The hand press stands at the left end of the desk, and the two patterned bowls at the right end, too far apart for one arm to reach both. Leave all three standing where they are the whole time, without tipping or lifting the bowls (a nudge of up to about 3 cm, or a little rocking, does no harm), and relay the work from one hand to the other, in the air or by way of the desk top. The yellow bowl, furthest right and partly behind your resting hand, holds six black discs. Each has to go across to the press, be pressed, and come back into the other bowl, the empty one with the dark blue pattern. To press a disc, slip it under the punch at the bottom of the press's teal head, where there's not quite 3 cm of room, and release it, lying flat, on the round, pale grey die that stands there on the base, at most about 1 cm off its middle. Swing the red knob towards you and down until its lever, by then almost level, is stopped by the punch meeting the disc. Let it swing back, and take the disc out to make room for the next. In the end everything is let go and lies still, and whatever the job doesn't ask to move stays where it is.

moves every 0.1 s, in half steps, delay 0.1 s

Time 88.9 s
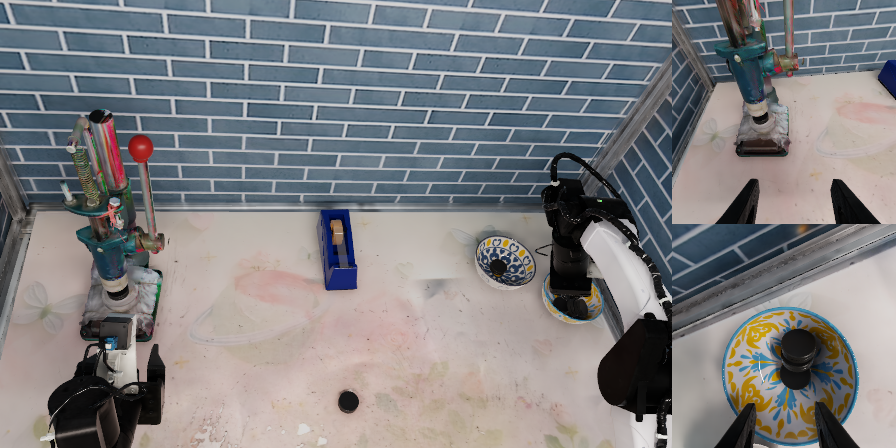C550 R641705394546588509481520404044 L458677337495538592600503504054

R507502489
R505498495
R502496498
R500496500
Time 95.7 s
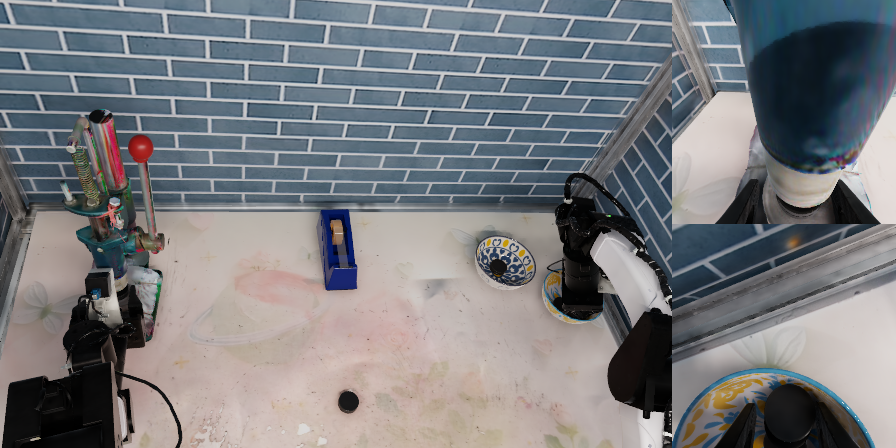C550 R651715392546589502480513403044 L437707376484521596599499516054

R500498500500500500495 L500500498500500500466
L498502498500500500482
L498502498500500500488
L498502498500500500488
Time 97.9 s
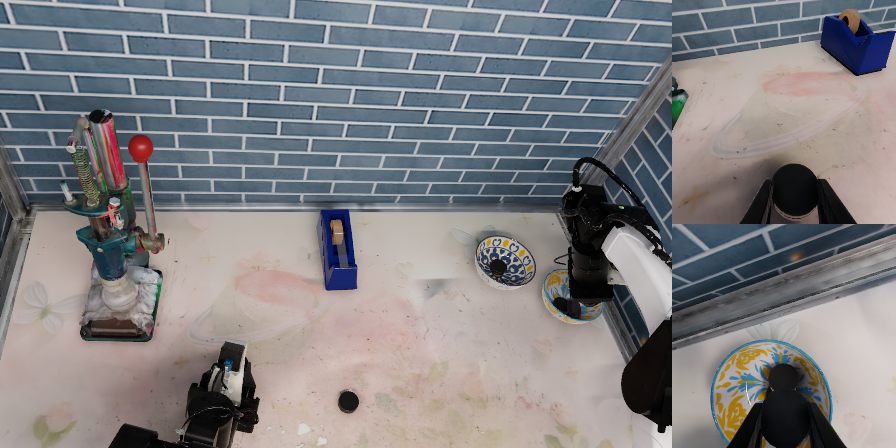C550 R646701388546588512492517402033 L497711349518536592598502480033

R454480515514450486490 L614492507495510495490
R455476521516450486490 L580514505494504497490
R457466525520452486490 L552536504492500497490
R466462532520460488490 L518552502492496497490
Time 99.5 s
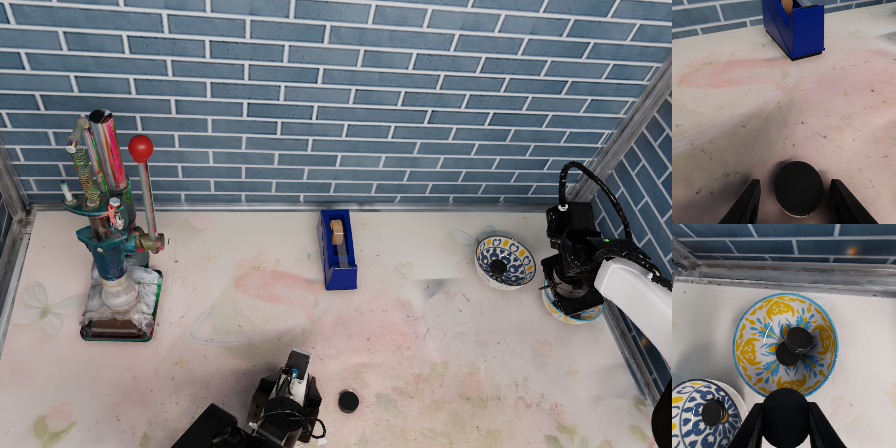C550 R635698388545582535531522407033 L516719349524540589596500473052

R500492504 L492480469
R500496502 L491466437
L494450413502502498500
L543458408504508498500
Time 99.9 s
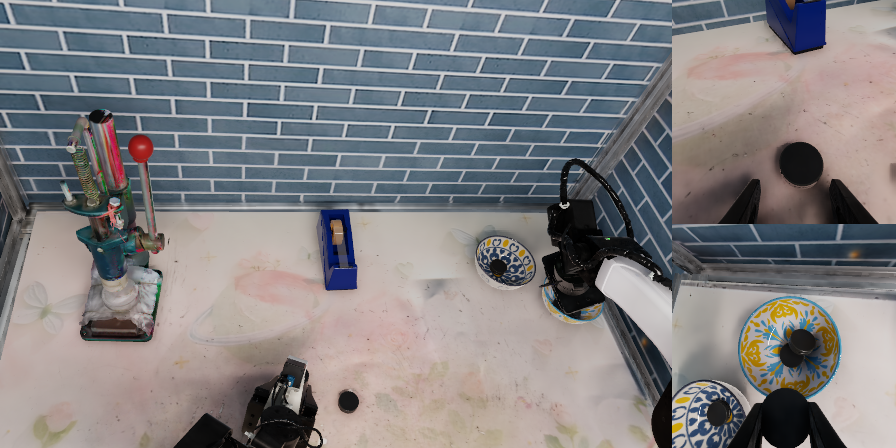C550 R635697389545582535531523408033 L514716341524541588596501473052

L584478417502512498500
L600504433498512500500
L587512448496508502500
L550514490
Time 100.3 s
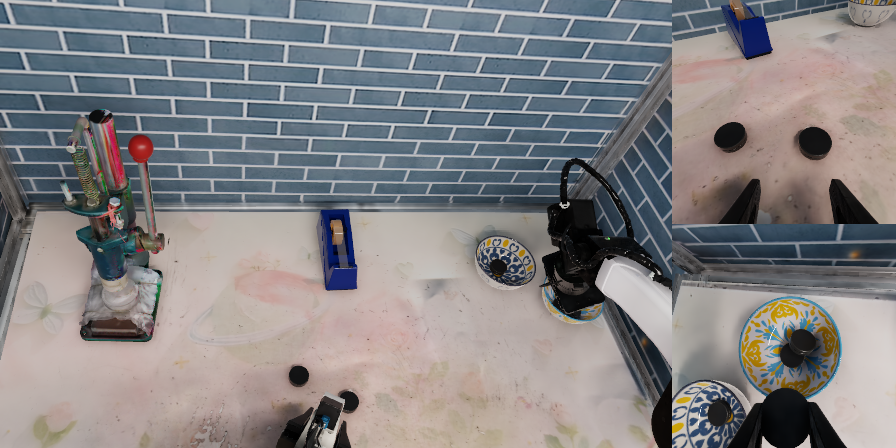C550 R635697389545582536530523408033 L532713327536539585592500461052

L520520518498494502500
L499520522498492504500
L492512513498494504500
L491504505
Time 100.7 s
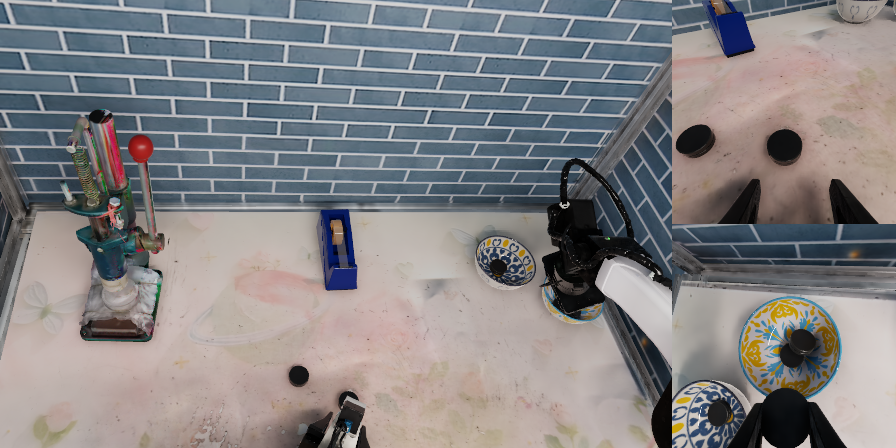C550 R635697389545582535530523408033 L536715329534540585593500463052

L494502503
L494502503
L494500503
L496500504
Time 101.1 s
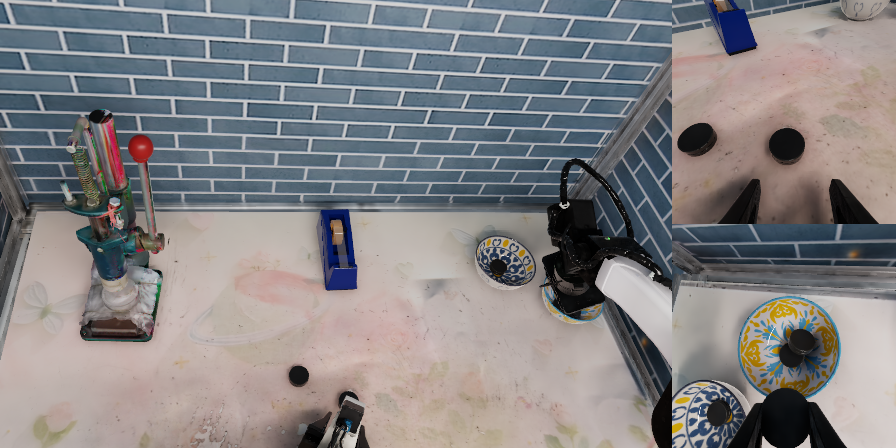C550 R635697389545582535530523408033 L535715329533540585593500464052

L496500502
hold
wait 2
L502504514
L507510527
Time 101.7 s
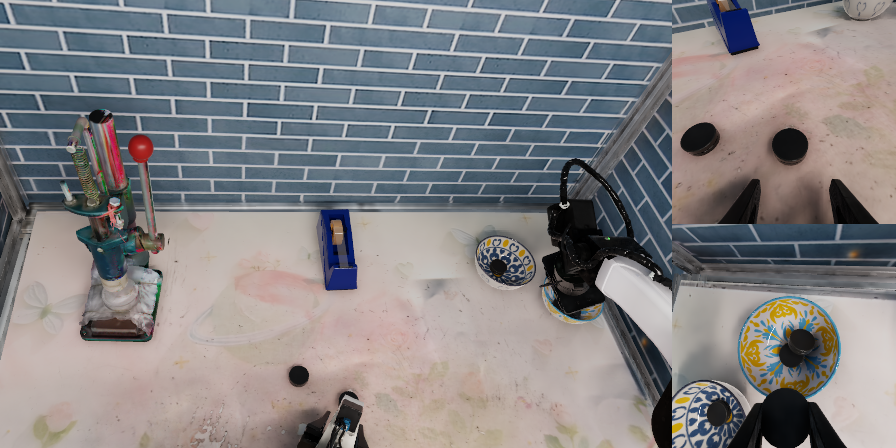C550 R635697389545582535530523408033 L534715330532540586594500465052

L507510525
L512514521
L514512516500506500500
L518512518500506500500
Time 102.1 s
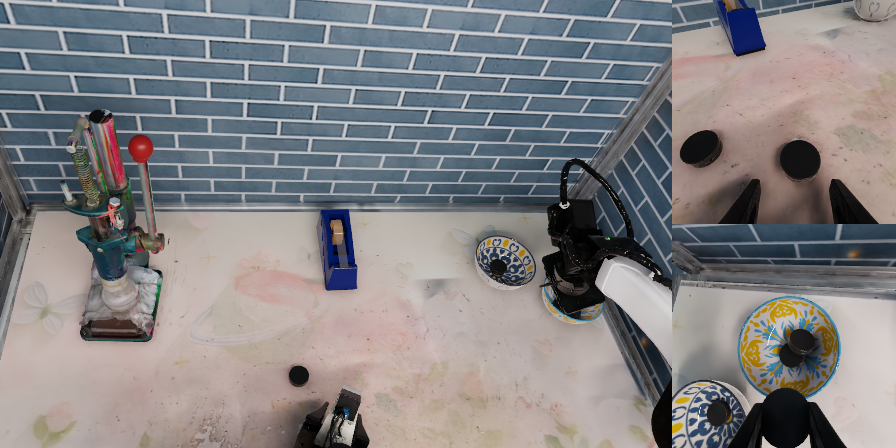C550 R635697389545582535530523408033 L534717335530541586595500468052

L516510516502508500500
L515506508502508500500
L515504508502508500500
L517504510502508498500
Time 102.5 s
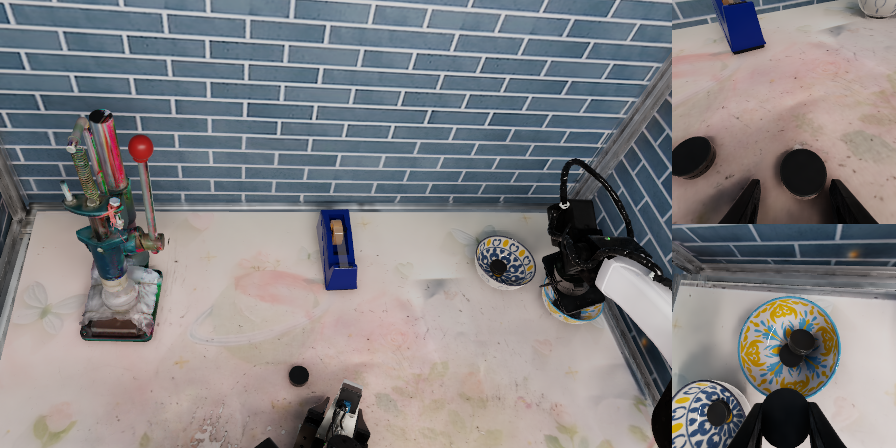C550 R635697389545582535530523408033 L535719337529541586595500468052

L518504514502508498500
L516506514502506500500
L515502508502506500500
L514502502502508500500
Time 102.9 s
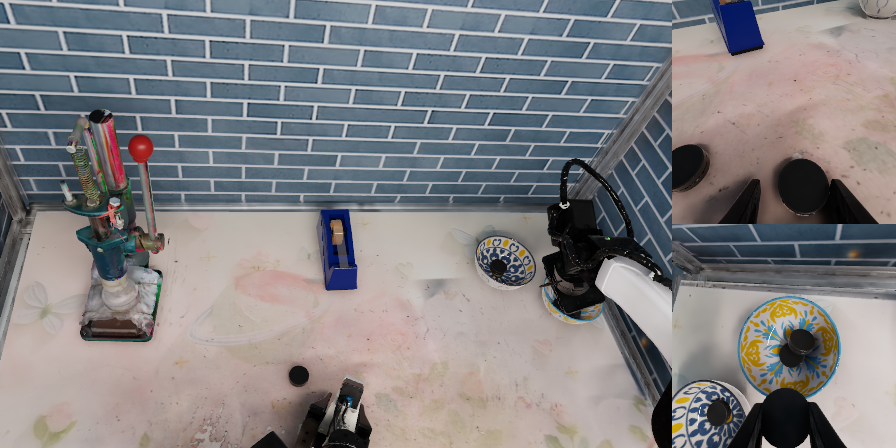C550 R635697389545582535530523408033 L536719340530540587595500468052

L510502497500508500500
L508504497500508500500
L508504497500506500500
L508502497500506500500
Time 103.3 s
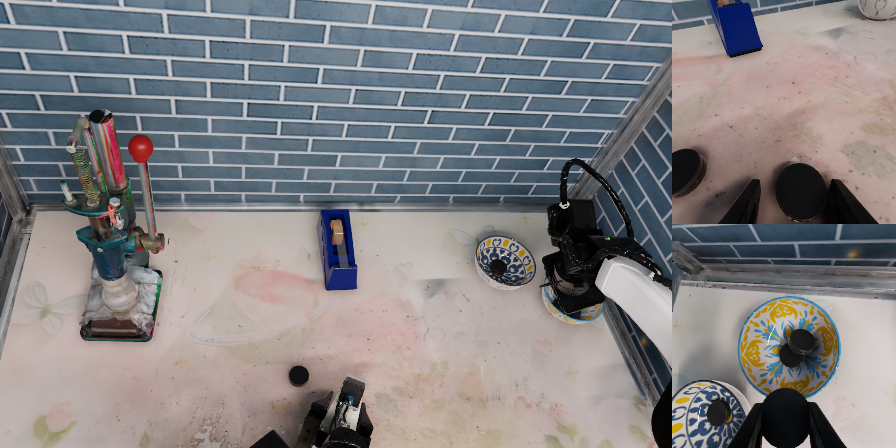C550 R635697389545582535530523408033 L536719340530541586594500467052

L508502497
L506500497
L504500498
hold
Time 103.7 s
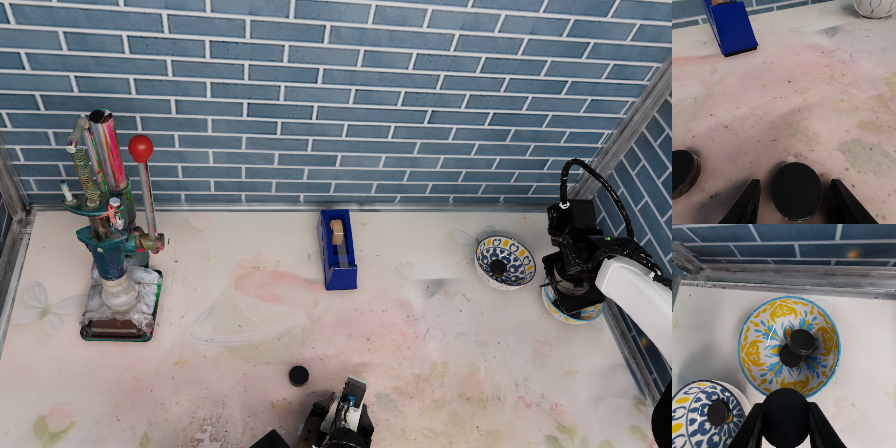C550 R635697389545582535530523408033 L537719339532541586594500465052

hold
hold
hold
L500500498500500500468
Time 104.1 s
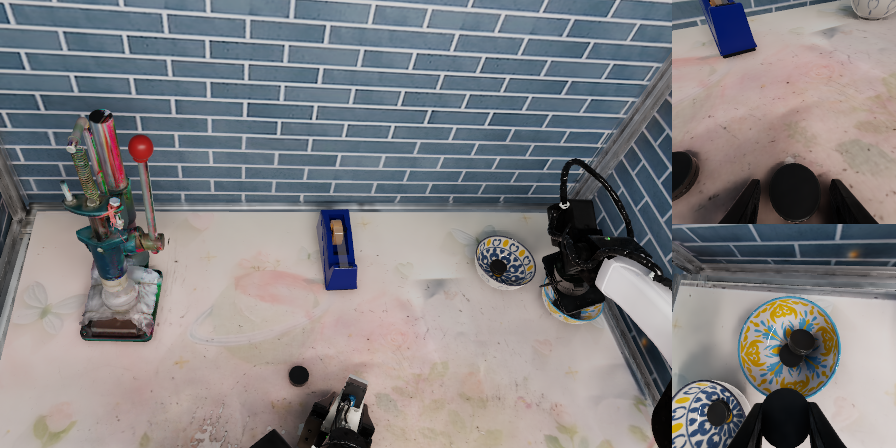C550 R635697389545582535530523408033 L537719339533540586594500465052

L500502500500500500468
L500502498500500500483
L500500498500500500488
L500502498500500502488
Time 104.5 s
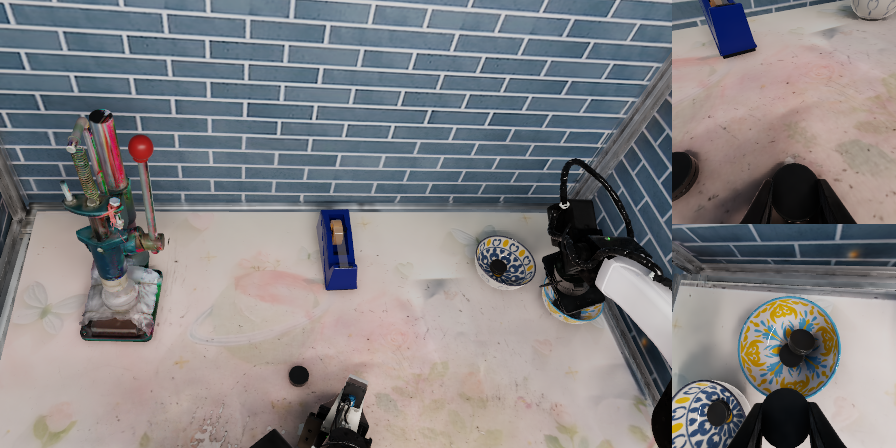C550 R635697389545582535530523408033 L537719339533540586594500465033

L498502500500500502488
R489498495502492498490 L498482500
R475498491502486498490 L498462500
R448496478507470495490 L468446502502494500490
R425494471509456491490 L437430507506490499490
R398492464512440485490 L386444509508482499490
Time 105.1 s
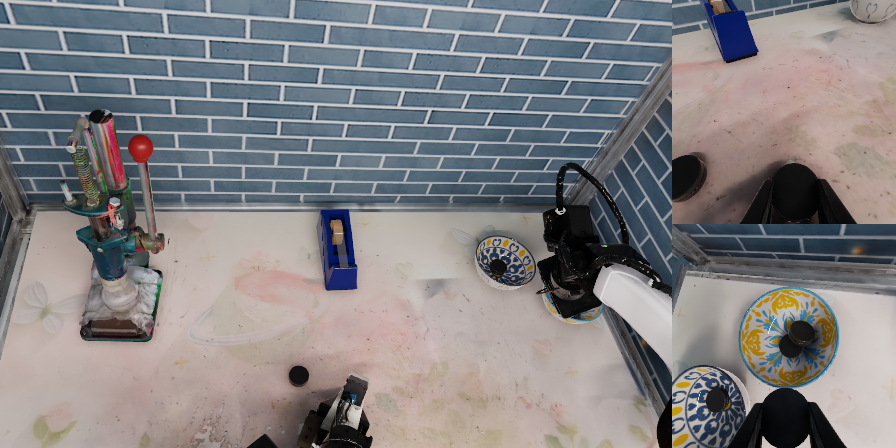C550 R629697384543581540540523411033 L535714340531539587594500466033

R379486468518430484490 L354466511508478501490
R369486468520422482490 L342478512508476501490
R369486468522420480490 L347470514514478498490
R365490468522420480490 L357454517521480494490
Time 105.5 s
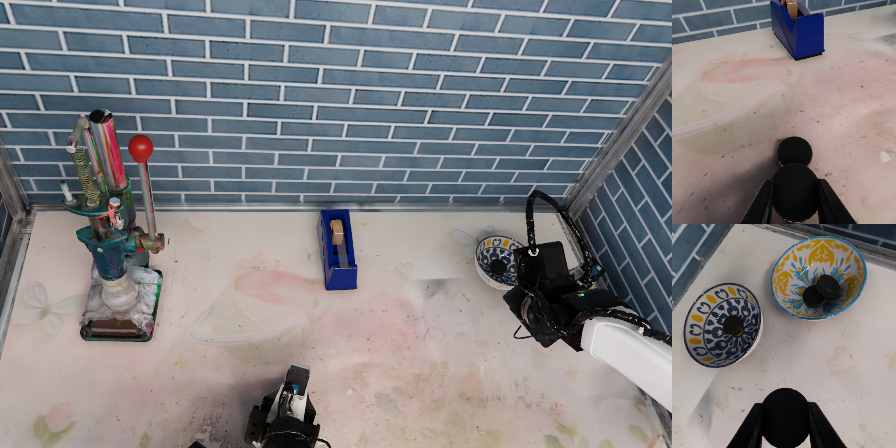C550 R609696375530575559572523435033 L507714341515541590598503482033

R361496464522420482490 L361448518523482493490
R354506459522420482490 L363446518525484495490
R351514452522420482490 L363446518525486495490
R349520448522420482490 L363448518525486497490
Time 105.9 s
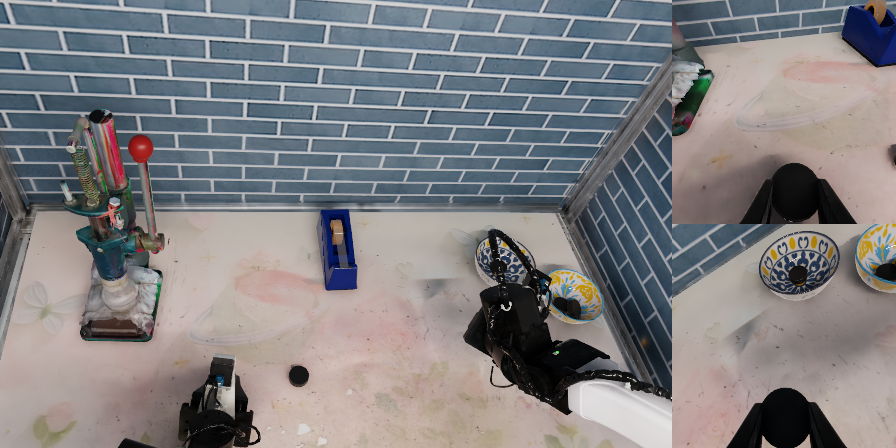C550 R587697365509568573594519472033 L480711344500535594600502499033

R350524444522422484490 L365452516524488499490
R350526444522426486490 L367460517522488501490
R350528442521428488490 L369470517518490500490
R350538440520428488490 L389470537516492500490
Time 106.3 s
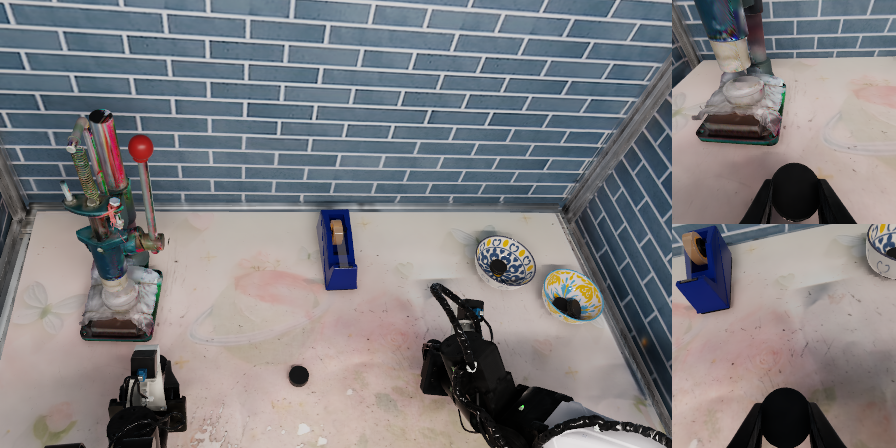C550 R563701354484562577599511512033 L454708345486528595599500514033

R352552436518430486490 L409470556516496502490
R374556443516438488490 L448478579512502501490
R391554451515446490490 L472494587506506501490
R429558471513462495490 L489502575502506500490
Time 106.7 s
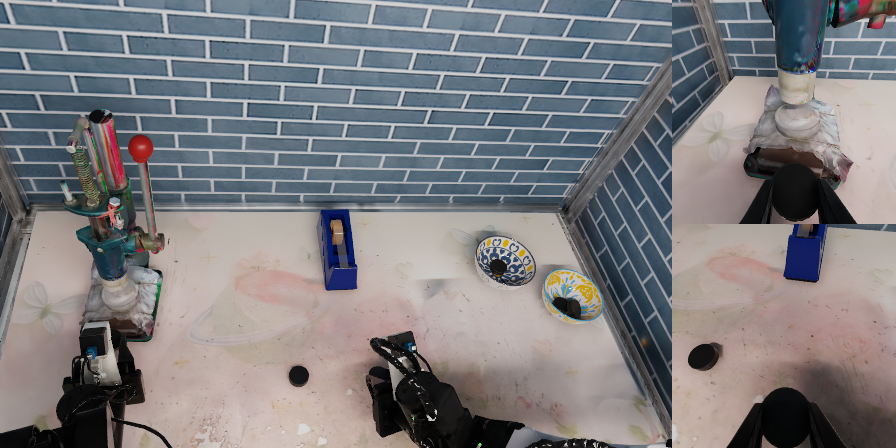C550 R543709343464560571590502544033 L441704356482521596598499518033

R457564485508476499490 L493508560
R479562493506486503490 L498508530
R488552497504492502490 L502506514
R488532497504494504490 L505504505
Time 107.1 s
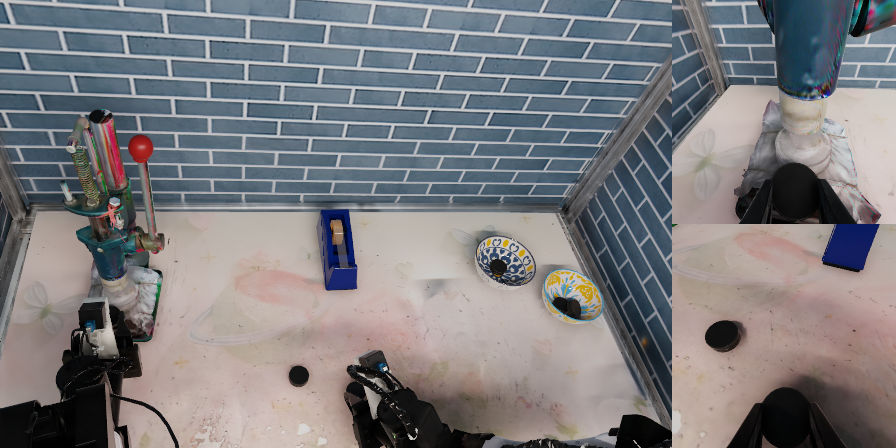C550 R539718342460560570586498551033 L439706363483521596598499518033

R490518497504494504490 L505500505
R493512495504494504518 L505500505
R495516493502494502518 L505500505
R497520492500494500514 L504498504
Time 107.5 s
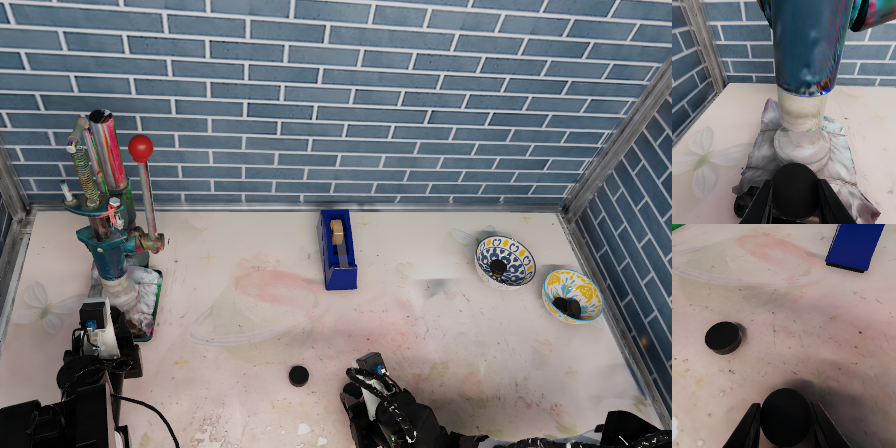C550 R538717343458557571586500551049 L439706363483521596598499518033

R499524490 L502498504
R501522490 L500496504
R501514492 L502498502
R498504498
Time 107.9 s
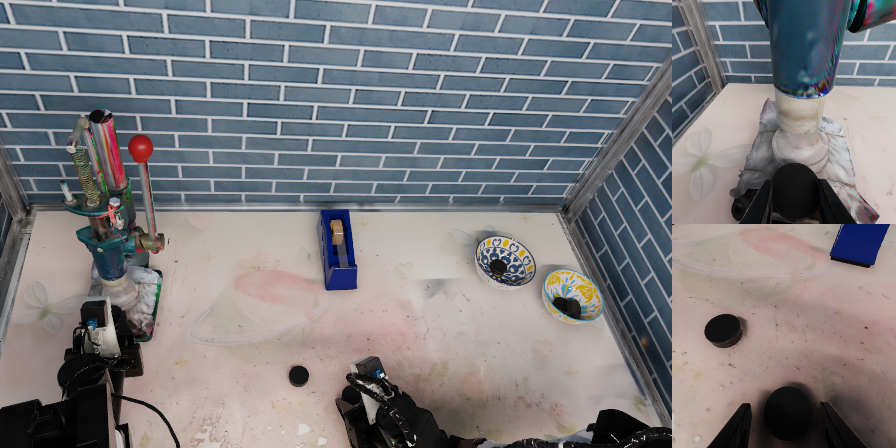C550 R538720342458558569585499553050 L439706363483521596599499517033

hold
R500488498
R504478496
R505454491496500498500
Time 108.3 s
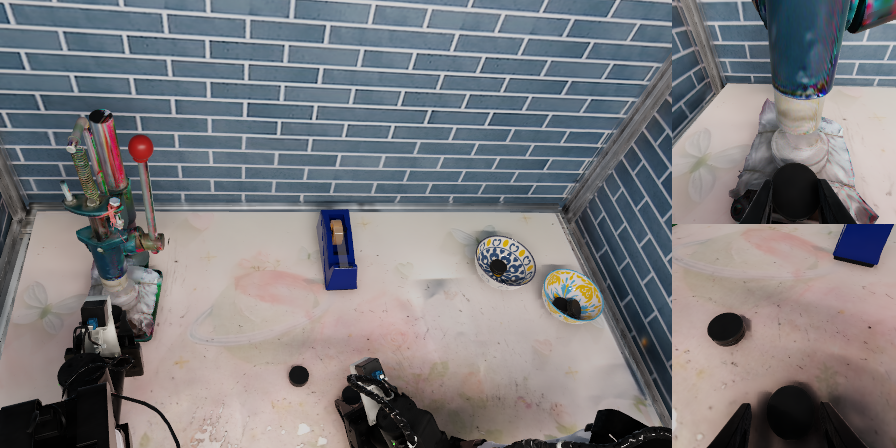C550 R537720341457558569585499553050 L439706363484521596599499517033

R505428489
R486424496485498492500
R467438506474496485500
R458464513465496476500
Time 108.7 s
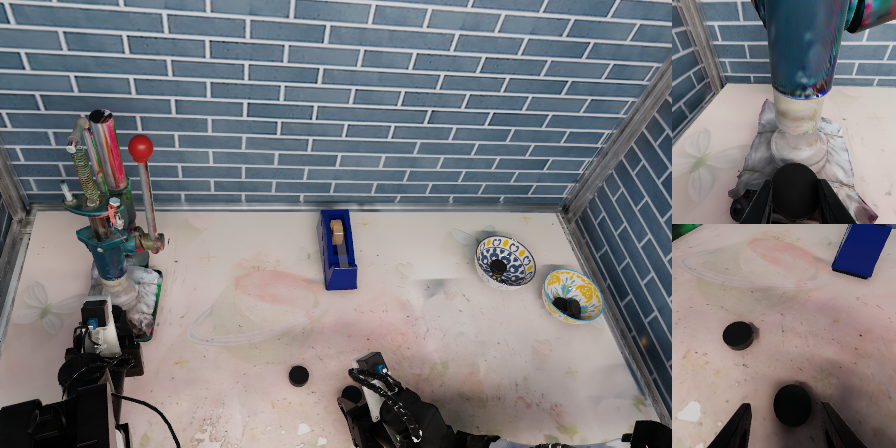C550 R534710342456561566583500555050 L440706363484521596599499517033

R469492506457496469500
R484524498452496462500
R496542496450498460500
R503536494452498460505
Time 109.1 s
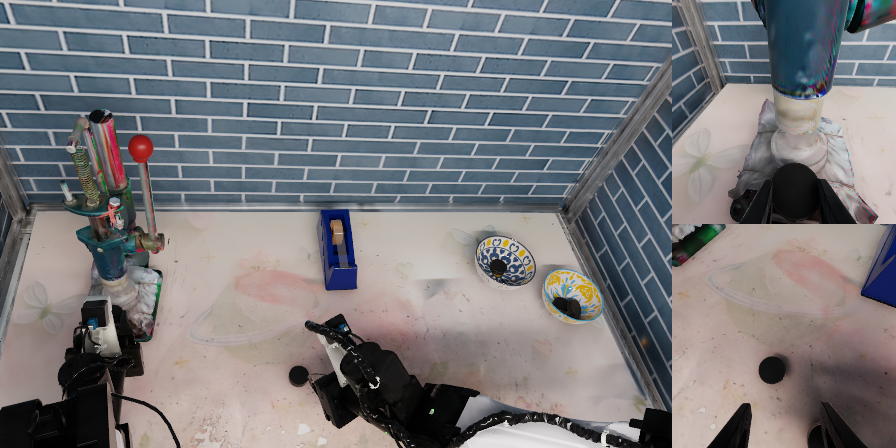C550 R523705345460574554581500559050 L440706363484521596599499517033

R501522494456498465505
R501514494459498469500
R503512494461500469500
R509518493465500472500
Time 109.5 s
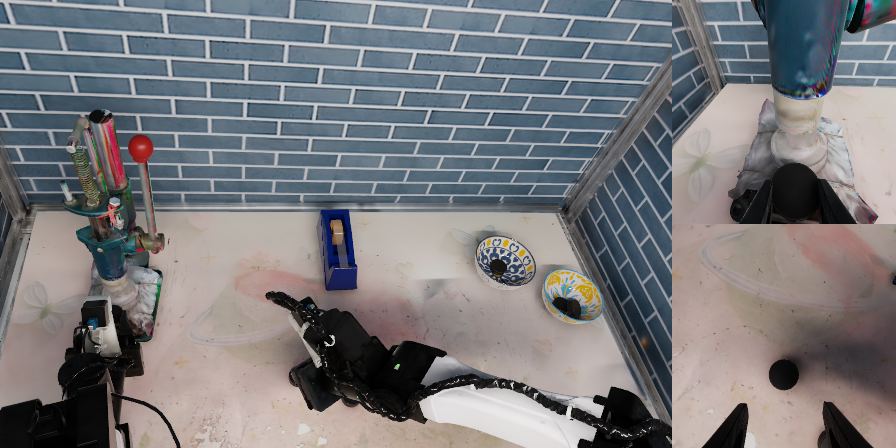C550 R517706347468586540579501562055 L440706363484521596599499517033

R513522493467500472500
R521532492475502477500
R523536497482502482500
R527528495487504486500
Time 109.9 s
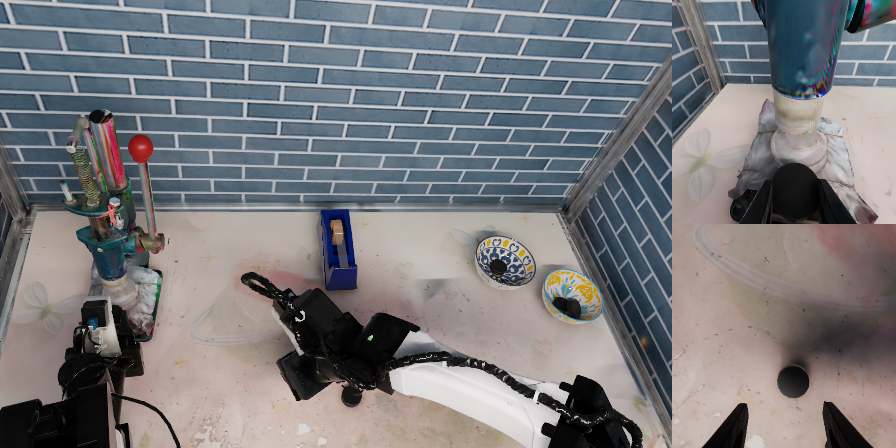C550 R515710347475592531578501562055 L440706363484521596599499517033

R523514497491504491500
R518500500495504495500
R516496502495504495500
R516496502496504496500
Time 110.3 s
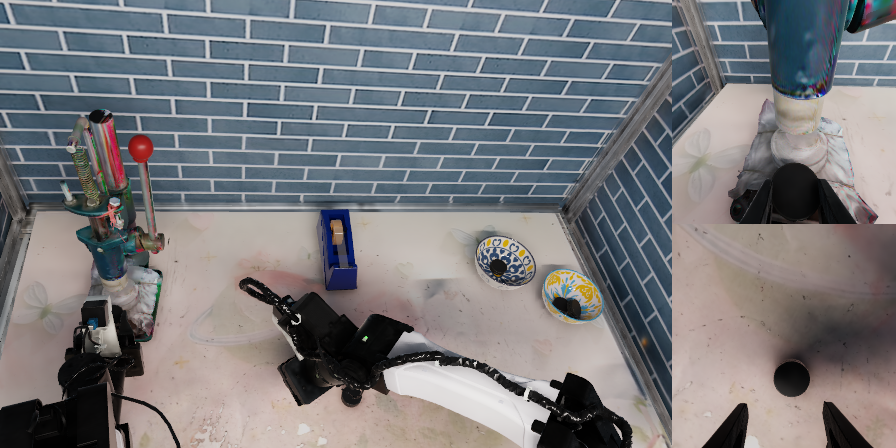C550 R516712347476593529578501562055 L440706363484521596599499517033

R518496502496504496500
R514496504496504496500
R510494503
R504494500
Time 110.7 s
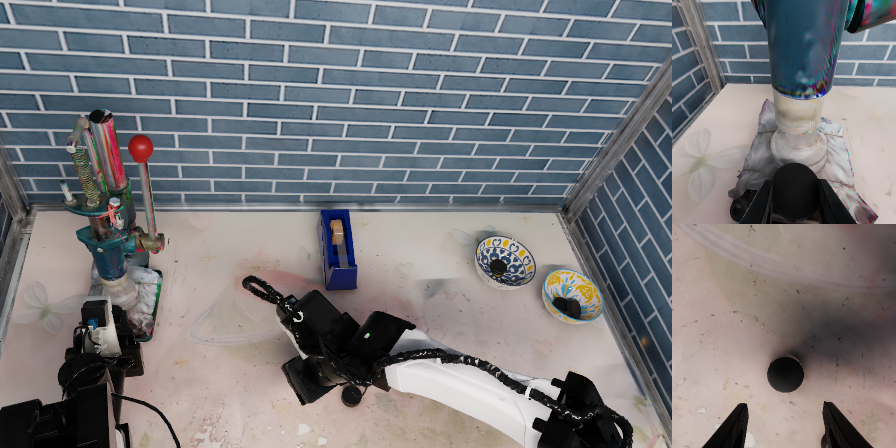C550 R518712347478594528579500562055 L440706363484521596599499517033

hold
R502504498
R500504498
hold
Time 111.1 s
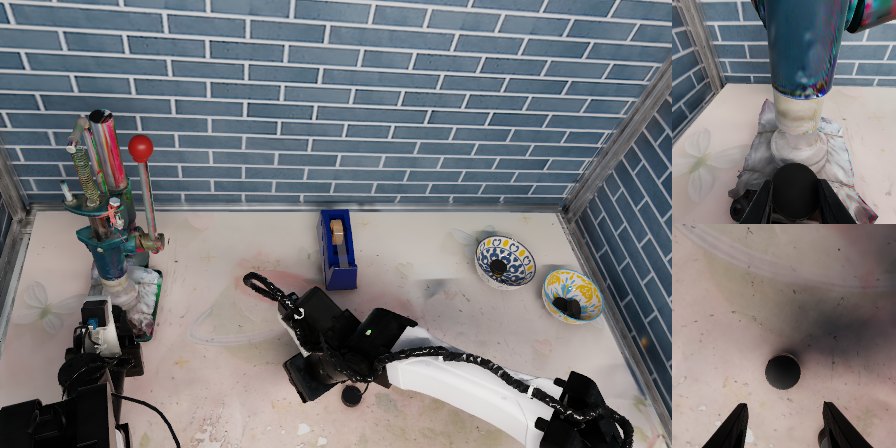C550 R518711347479594527579500561055 L440706363484521596599499517033

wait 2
R496518504 L503502510
R491532507 L506506519
R489548511 L503506529
R486554514 L496506532
R486548516 L488500531
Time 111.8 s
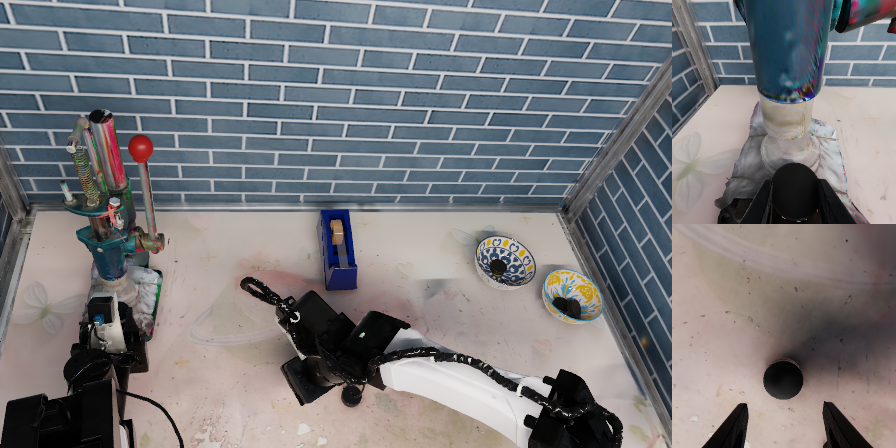C550 R518717348480594526579500561055 L441706367486520597599499515033

R486540518 L487500529
R488524515 L489504527
R492510513 L489510527494498497490
R493498509504498504500 L490514519494498497490
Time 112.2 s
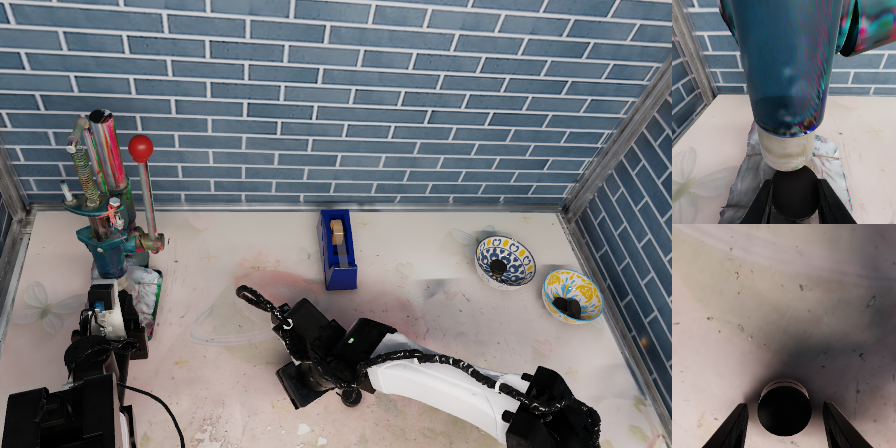C550 R517723349480595526579500561055 L440704371486519597599500514033

R493498507 L490516517494496497490
R495498507 L492518515496496498490
R497500506 L492518517
R498500504 L490514519
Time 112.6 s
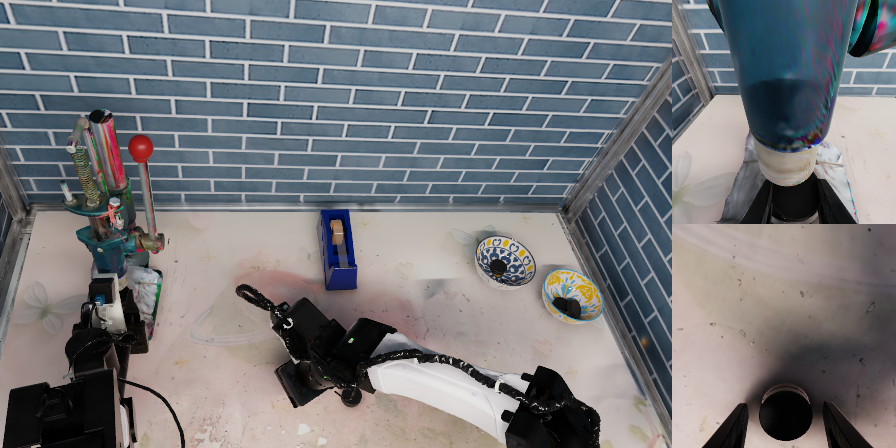C550 R516722349479594527579500561055 L440705373486520597599499514033

L488508519
L488504517
L488504513
R502502498 L491502509
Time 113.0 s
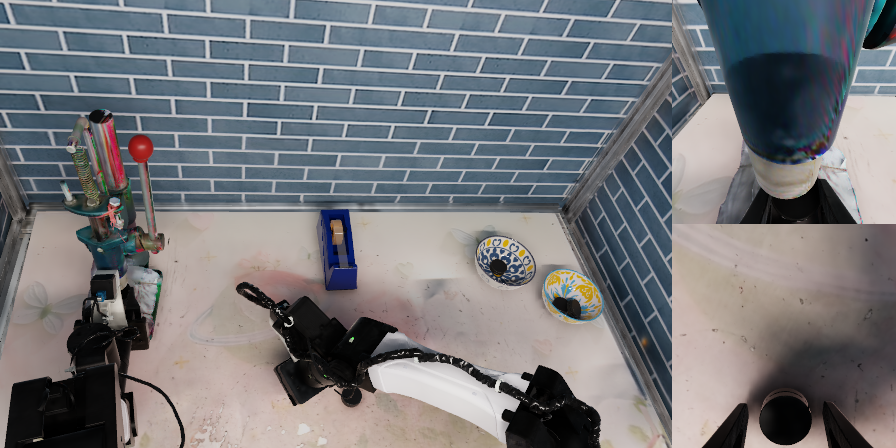C550 R515722350478594528579500561055 L440706375486521597599499514033

R504502498 L491502507
R502502498 L491502507
L491502507
L493502507
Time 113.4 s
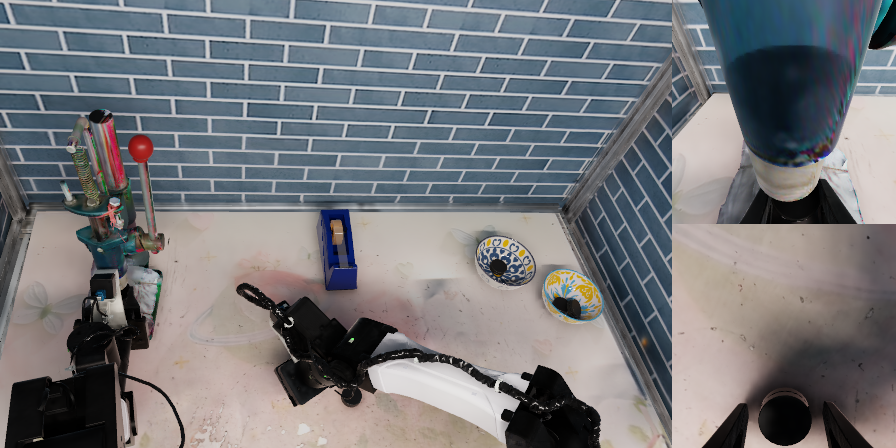C550 R516722350479594528579500561055 L439706375486521597599499515033

L495502505
L496502504
L498502504
hold
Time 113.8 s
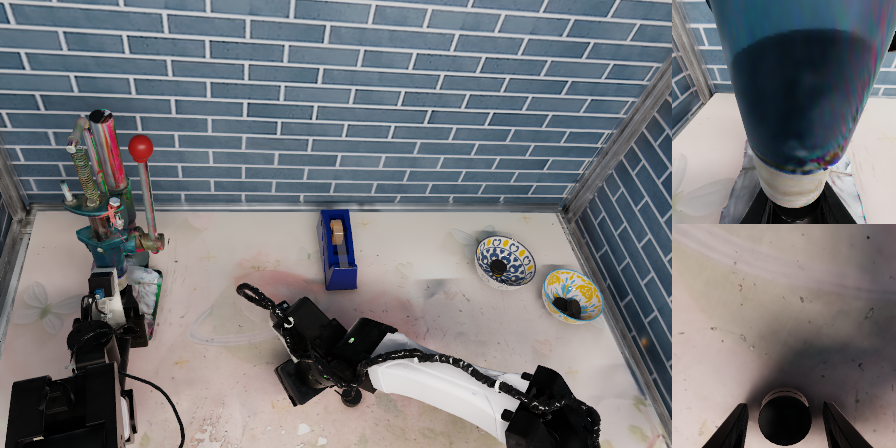C550 R516722350479594528579500561055 L439706376485521597599498516033

hold
R502500500500500500466 L500502502498500502518
R502500500500500500466 L500502502498500502518
R502500500500500500482 L500502498498500502514
R502500500500500500489 L503508492
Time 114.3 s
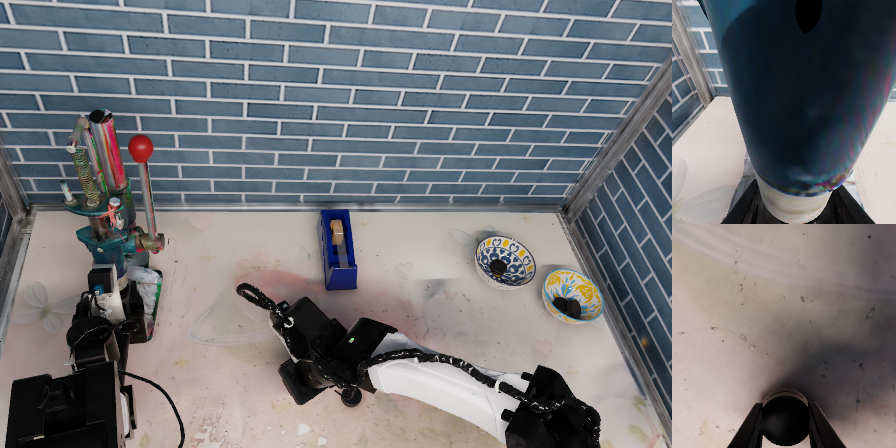C550 R516722350478594527579500561033 L438705377484520597599499516049

R500500500500500500489 L503510490
R500500500500500500489 L503510490
R502478500 L505508474
R500458500 L509504461
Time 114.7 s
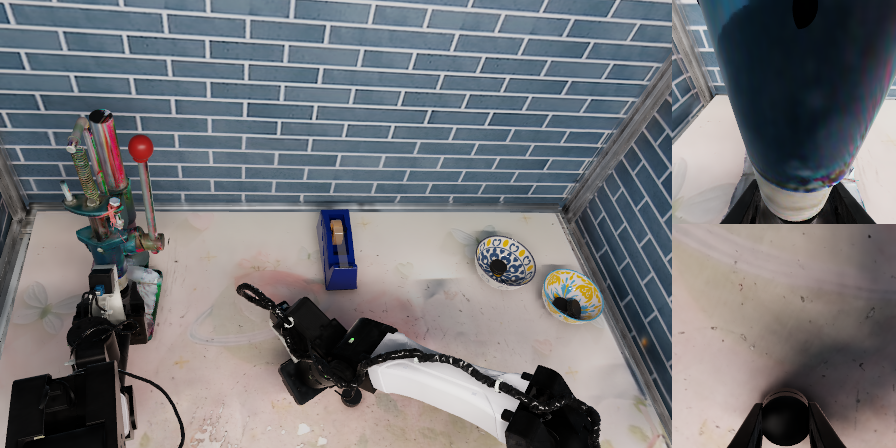C550 R516722350478594527579500561033 L439707376484521596599499516050

R514420504500504500490 L511494445
R523382511502506502490 L510490435
R564374534504516504490 L518466418
R605376553507526507490 L520428412510502501500
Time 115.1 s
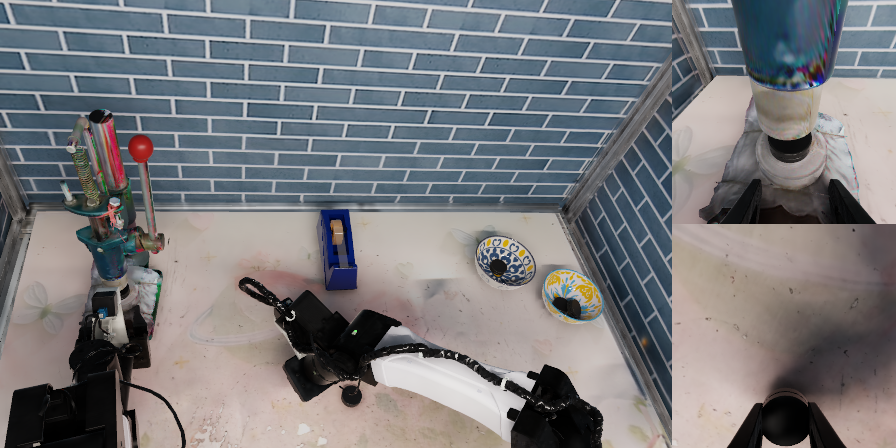C550 R520716350482595525580499560033 L442711365485527595599499516050

R639392565507532507490 L521374440514504502500
R654418564507536505490 L522332480516504504500
R648440562506534503490 L527314511512506501500
R640448559506532503490 L532328518502506500500
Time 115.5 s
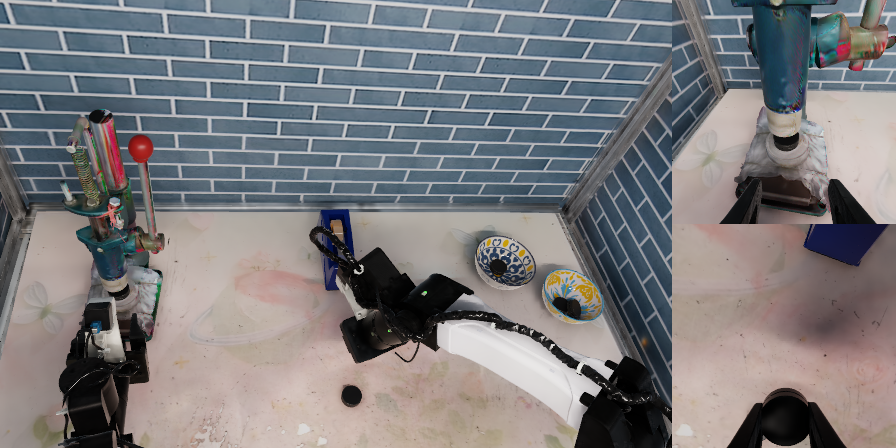C550 R545705362487595529590500543033 L445687358485518597599500516050

R635448566507532505490 L534354520492506497500
R637448570509530505490 L531372514485504494500
R634452574509530505490 L529378509483502494500
R632458574509528505490 L529370507483502494500
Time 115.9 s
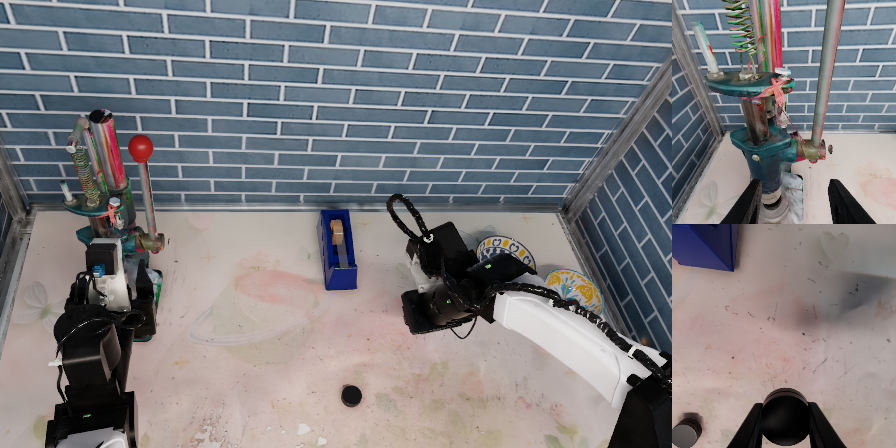C550 R570702374493594532597499523033 L451661363489517598599501511050

R628464575510526503490 L529364511487502494500
R625466581510526503490 L527364513489502495500
R622468591512526503490 L518394534489500495500
R620480597510526503490 L511428560489500495500
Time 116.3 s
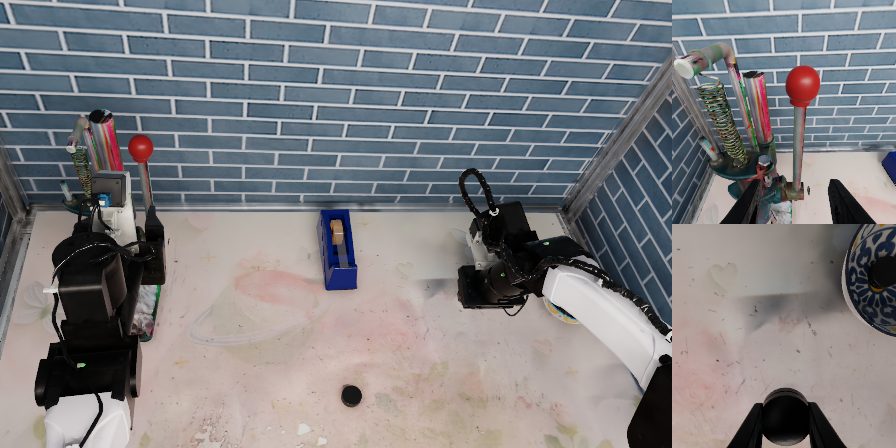C550 R594699386499593536600500505033 L456635368491517598600501508050

R609496583506524501490 L498482584487498494500
R598502572502520500490 L493514596485498494500
R566498552500514500490 L491514575491496495500
R545490542502508502490 L493492558
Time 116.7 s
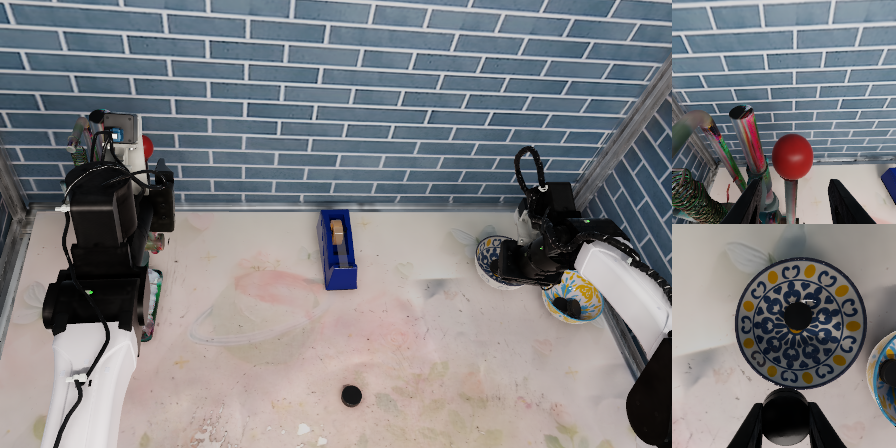C550 R613701399504593537599500490033 L455635384492525597600501508050

R518488522 L497474526
R503488510 L497464510508498497500
R491490505 L498466500506498497500
R491490507 L498472498506498497500
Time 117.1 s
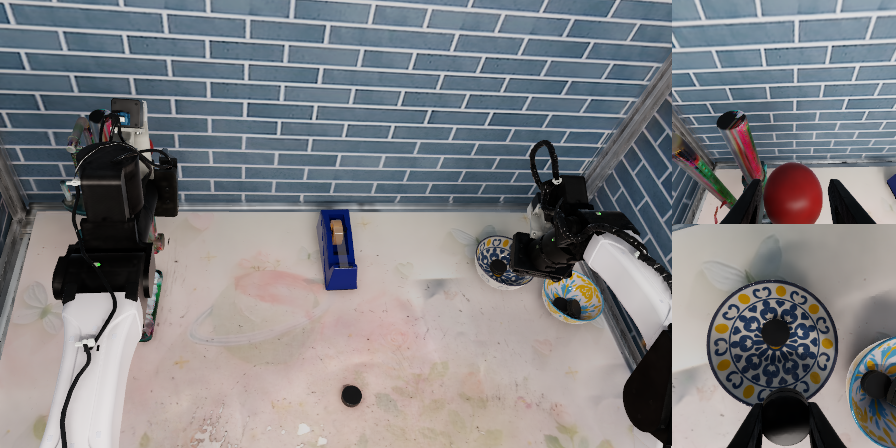C550 R616701401504593536599500488033 L455636387491526596600502509050

R493490509 L498472500506498497500
R493488509 L498472500506500497500
R493490507 L498474500506500497500
R496494504 L500482500
